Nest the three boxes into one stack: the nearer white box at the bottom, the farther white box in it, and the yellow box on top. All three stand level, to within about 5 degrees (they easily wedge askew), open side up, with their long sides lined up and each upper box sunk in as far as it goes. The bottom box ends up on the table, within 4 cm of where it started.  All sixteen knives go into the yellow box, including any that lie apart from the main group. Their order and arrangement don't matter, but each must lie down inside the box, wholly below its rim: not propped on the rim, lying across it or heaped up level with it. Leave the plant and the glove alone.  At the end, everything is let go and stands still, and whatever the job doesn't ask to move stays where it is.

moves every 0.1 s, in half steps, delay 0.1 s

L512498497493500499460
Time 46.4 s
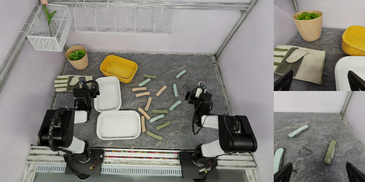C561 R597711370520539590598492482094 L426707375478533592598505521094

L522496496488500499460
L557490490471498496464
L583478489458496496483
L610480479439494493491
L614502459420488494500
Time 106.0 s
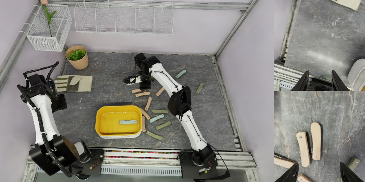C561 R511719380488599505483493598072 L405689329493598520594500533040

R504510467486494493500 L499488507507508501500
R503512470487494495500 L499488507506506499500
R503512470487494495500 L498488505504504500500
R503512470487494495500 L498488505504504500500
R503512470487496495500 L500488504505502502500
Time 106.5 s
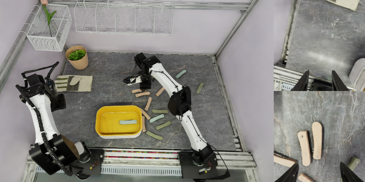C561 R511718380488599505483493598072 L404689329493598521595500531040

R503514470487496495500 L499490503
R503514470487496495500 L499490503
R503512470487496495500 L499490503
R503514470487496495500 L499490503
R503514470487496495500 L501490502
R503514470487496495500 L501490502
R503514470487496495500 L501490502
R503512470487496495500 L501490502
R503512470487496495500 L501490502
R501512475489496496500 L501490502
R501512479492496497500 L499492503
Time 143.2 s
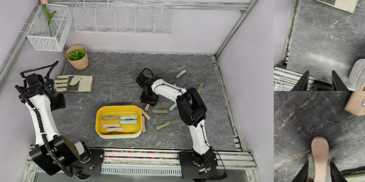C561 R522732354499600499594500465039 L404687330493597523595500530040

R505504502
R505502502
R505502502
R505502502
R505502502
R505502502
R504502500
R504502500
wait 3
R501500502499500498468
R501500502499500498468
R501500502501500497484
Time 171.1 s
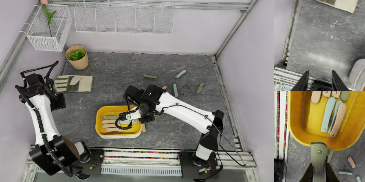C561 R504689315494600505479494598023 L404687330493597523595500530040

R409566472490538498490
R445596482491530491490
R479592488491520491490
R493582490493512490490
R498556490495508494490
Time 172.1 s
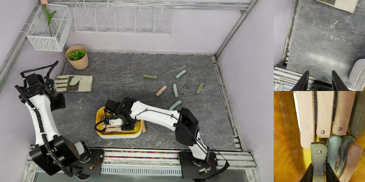C561 R491712313501600502496498600023 L404687330493597523595500530040

R507500486
R507500486
R507500486
R507500486
R508500485
R507500486
R507500486
R508500485
R508500485
R507486486495502498517
R507470486495502498517
R516430492496502497514
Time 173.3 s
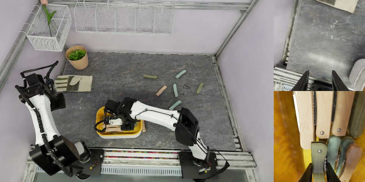C561 R491711313501600502496498600038 L404687330493597523595500530040

R523392498
R565380525498502501500
R610386545498502501500
R655414566496502495500
R669426577496500495500
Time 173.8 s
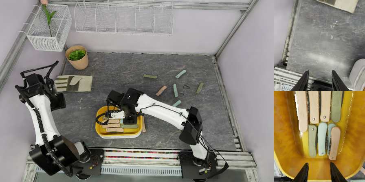C561 R500695321498600503499497600039 L404687330493597523595500530040

R665468572493496494500
R655506566492492493500
R634556554492490493500
R611584551496490500500
R575598542503488505500
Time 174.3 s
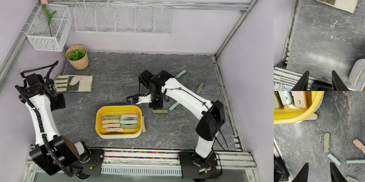C561 R532702337506600496505504600039 L404687330493597523595500530040

R550600540507490510500
R518584533510490513500
R502570528511492515500
R492548520510492511500
R493536512504496509500
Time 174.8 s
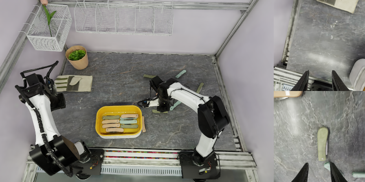C561 R540722341504600498501502600039 L404687330493597523595500530040

R492518506501498506500
R497508499
R501502493
R504500489
R505500487494498501500
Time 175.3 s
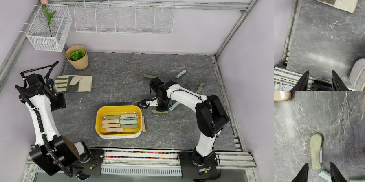C561 R538724344502600502500498600039 L404687330493597523595500530040

R505500487494500501500
R505500487494500501500
R507500486494500501500
R507500486494500501500
R506500484494500501500
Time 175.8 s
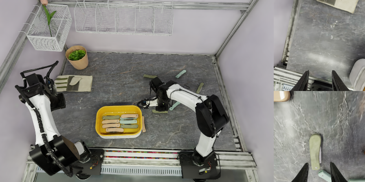C561 R538724344502600502499498600039 L404687330493597523595500530040

R507498486494500501500
R507498486494500501500
R505496487494500501500
R505496487494500501500
R507504483494500501500
R510512480494500501500
R512526479494500501500
R509534482494502501500
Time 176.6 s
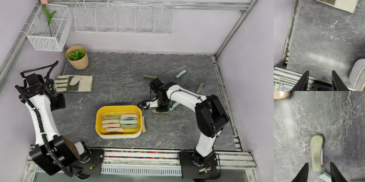C561 R539727343503600501499499600039 L404687330493597523595500530040

R506532488
R503530492
R503522492
R503514492
R503506492
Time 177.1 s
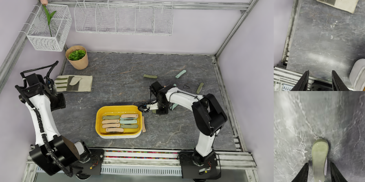C561 R540732342502600502499498600039 L404687330493597523595500530040

R504502489495502503500
R506502488494502501500
R507502486492502502500
R507500486492502502500
R507500486492500502500
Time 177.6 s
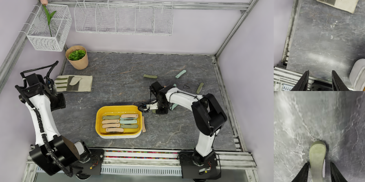C561 R540732343502600503500497600039 L404687330493597523595500530040

R506500484492500502500
R504500485492500502500
R504500485492500502500
R504500485492500502500
R504500485492500502500
R504500485492500502500
R504500485492500502500
R504500485493500499500
R505500487
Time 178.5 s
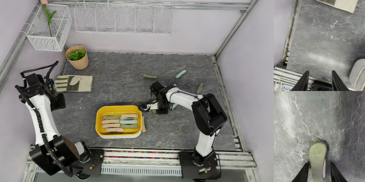C561 R540733342501600501500499600039 L404687330493597523595500530040

R504500489
R502500490
R502500490
R502500490496500500468
R503500492496500500468
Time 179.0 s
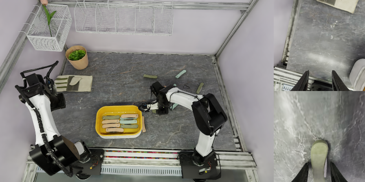C561 R540733342501600501500499600023 L404687330493597523595500530040

R503500492496500500484
R503500492497500499485
R503500492497500499485
R503486492
R503470492
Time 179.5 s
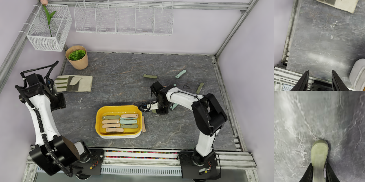C561 R540733342501600501500499600023 L404687330493597523595500530040

R503428492
R502386495
R496334502
R496302502
R487298482
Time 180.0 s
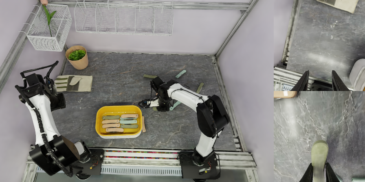C561 R538715344500600501500499600023 L404687330493597523595500530040

R479308461497500499490
R441362428494498501490
R402408405494498501490
R372458390494498501490
R359484399495504504490
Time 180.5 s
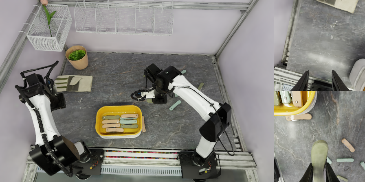C561 R522689335496600504494496600023 L404687330493597523595500530040

R354502412499508507490
R352506422502512508490
R377538441500512504490
R403570455499512498490
R448588478496512491490
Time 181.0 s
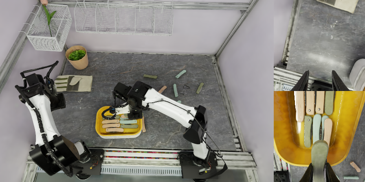C561 R496696319496600502491498600023 L404687330493597523595500530040

R471588494496510491490
R485564501499508494490
R488542499
R485516501
R487504500
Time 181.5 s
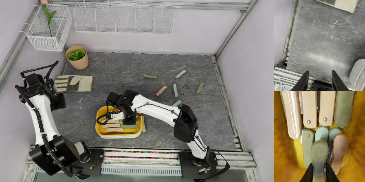C561 R494710319503600498495502600023 L404687330493597523595500530040

R487496500
R490496498
R492496497
R492496497
R494496496
R494496496
R494496496
R494496496
R494496496
R494496496
R494496496
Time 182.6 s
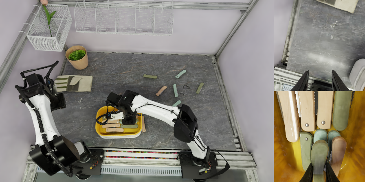C561 R493710319502600499496501600023 L404687330493597523595500530040

R496496495
R497496499
R498496501
R499496503
R499496503
R499496503
R499496503
R499496503
R499496503
R499496503
R499496503
R498482501501500502517
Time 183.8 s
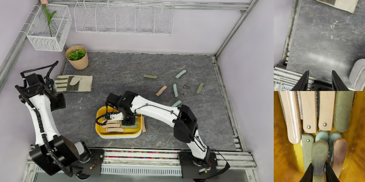C561 R492710318502600499496501600023 L404687330493597523595500530040

R498466501501500502517
R509428514503512505514
R521396525504526509500
R553400555502556510500
R582410579502582508500
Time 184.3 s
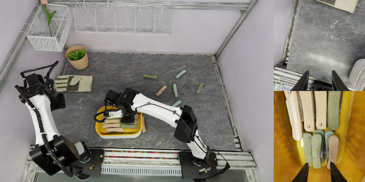C561 R492701321498600501505499600039 L404687330493597523595500530040

R602428598499602507500
R601444600500610509500
R593458593500610509500
R587466589500610509500
R589474589500610509500
